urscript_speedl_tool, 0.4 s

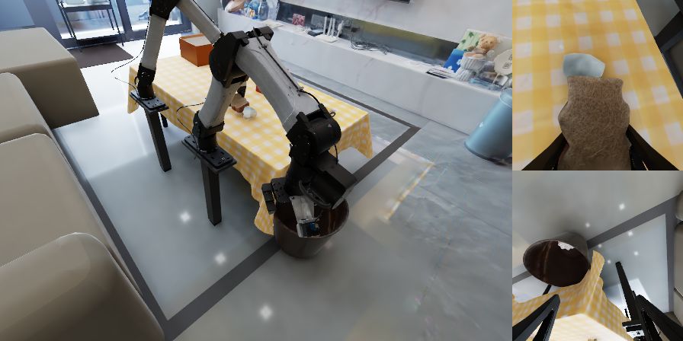R 108 490 394, -4 99 15, -97 0 -23, 94. L -61 520 993, 28 78 -56, -86 -6 -51, 62. Camera 553, 4 68 73, 100 -5 0

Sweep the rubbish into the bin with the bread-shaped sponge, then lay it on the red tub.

speedl(in_tool([0.000, 0.000, 0.000, 0.00, 0.00, 0.00]), a=5) # right
rq_move(0) # right
speedl(in_tool([0.017, -0.001, 0.014, 0.00, 0.00, -0.01]), a=5) # left
rq_move(127) # left
